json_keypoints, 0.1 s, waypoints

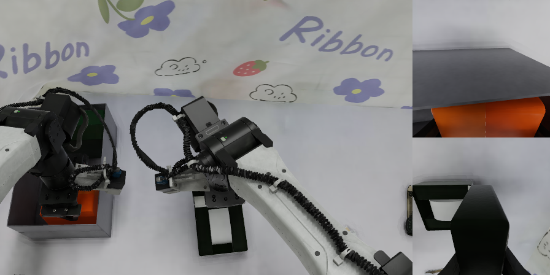R 227 -84 144, 15 2 -99, 98 14 15, 39. L 205 206 93, -14 -1 -99, -99 -9 14, 77. Camera -12 -66 826, 44 2 -90, 4 -100 0
{"right": {"points": [208.8, -85.8, 262.6, 198.4, -87.9, 139.5, 255.7, -79.5, 148.5]}, "left": {"points": [221.5, 206.7, 211.9, 157.4, 201.2, 99.6, 253.0, 209.9, 86.5]}}

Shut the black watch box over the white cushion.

{"right": {"points": [208.4, -86.8, 261.6, 203.8, -87.6, 139.7, 246.4, -81.6, 145.8]}, "left": {"points": [221.5, 206.5, 211.5, 166.9, 201.8, 98.1, 242.7, 208.5, 87.3]}}
